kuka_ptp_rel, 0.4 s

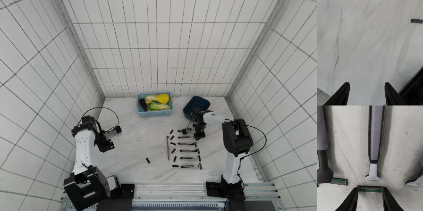R joints 22 114 76 -54 -1 -77, 333 -208 14, -5 1 -100, 100 5 -5, 38. L joints 24 72 62 -74 18 78, 216 345 162, 20 -24 -95, -81 -58 -3, 50. Camera -118 61 892, 65 0 -76, 0 -100 -1

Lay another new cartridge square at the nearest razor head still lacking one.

R: PTP_REL {A1 0.07, A2 -0.03, A3 -0.04, A4 -0.05, A5 0.15, A6 -0.01}
R: GRIP(0.0)
L: GRIP(50.1)
